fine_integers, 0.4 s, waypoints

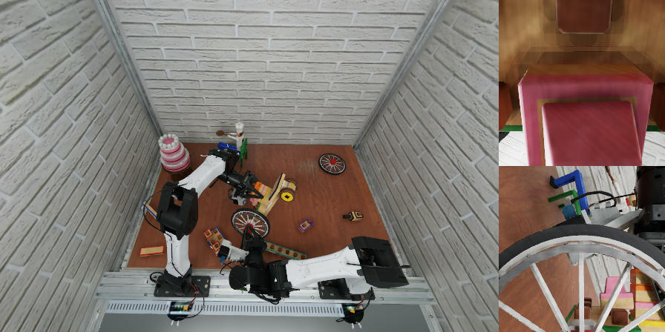R 149 67 185, 96 23 -18, 25 -29 93, 27. L 277 16 227, -39 -89 -22, 90 -33 -27, 31. Camera -115 67 889, 62 0 -79, 1 -100 1
14916,6662,18476,15174,13584,14894,2748,27661,1618,22694,15865,13847,-15311,3086

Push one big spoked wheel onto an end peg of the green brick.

15553,5556,19142,15227,12892,14898,0,27826,1364,23161,15777,13519,-15313,0
